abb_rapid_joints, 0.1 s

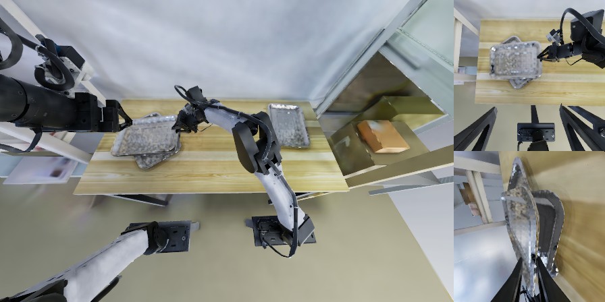R joints 34 146 122 -27 -44 49, 439 211 78, -2 84 -55, 1 -55 -84, 20. L joints 13 76 99 -85 7 12, 271 271 324, 50 -1 -87, -2 -100 0, 92. Camera 56 3 567, 47 -5 -88, -5 -100 3
T_ROB_R: MoveAbsJ [34.4,146.5,121.8,-26.8,-44.2,49.3], vmax, fine, tool0;
T_ROB_R: g_MoveTo 19.6;
T_ROB_L: MoveAbsJ [12.7,75.9,99.1,-84.5,6.9,12.0], vmax, fine, tool0;
T_ROB_L: g_MoveTo 91.8;

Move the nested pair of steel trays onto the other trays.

T_ROB_R: MoveAbsJ [34.6,147.4,120.6,-26.8,-43.0,49.2], vmax, fine, tool0;
T_ROB_R: g_MoveTo 18.9;
